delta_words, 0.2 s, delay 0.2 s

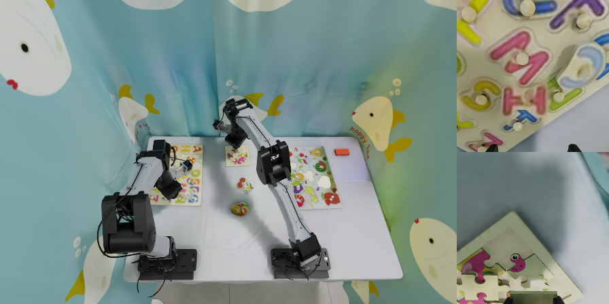R 36 886 579, 0 100 3, 55 -2 83, 27. L -224 861 349, 0 100 -1, 71 -1 -71, 50. Camera 930, 0 85 52, 100 0 0

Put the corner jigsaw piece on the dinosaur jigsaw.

R right 4 down 5 near 9 tipnear 3 tipright 1 open 11 L right 0 tipaway 0 close 1
